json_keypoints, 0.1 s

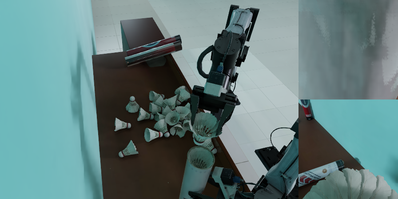R 353 226 477, 55 75 -36, 80 -59 -1, 56. L 347 249 253, 75 -66 -7, -66 -75 2, 66. Camera 552 524 875, -17 -72 -68, -97 23 0
{"right": {"points": [287.3, 135.9, 521.0, 322.7, 248.7, 477.9, 383.8, 203.6, 476.9]}, "left": {"points": [257.7, 328.1, 261.7, 318.8, 216.5, 254.0, 375.6, 280.8, 252.5]}}

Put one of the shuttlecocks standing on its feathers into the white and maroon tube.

{"right": {"points": [286.9, 142.8, 528.5, 326.5, 255.1, 489.9, 383.2, 212.4, 489.4]}, "left": {"points": [256.9, 328.8, 258.9, 319.6, 219.0, 251.1, 373.4, 280.0, 249.5]}}
